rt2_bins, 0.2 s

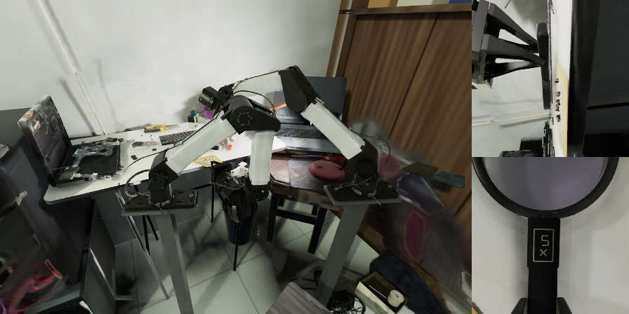R 313 182 150, 12 39 -91, 96 -27 0, 21. L 170 158 133, 92 38 -4, -5 0 -100, 27. Camera -515 125 589, 85 -6 -52, -7 -100 0

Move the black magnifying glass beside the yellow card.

0 128 128 127 128 128 128 227 133 129 127 128 128 128 180
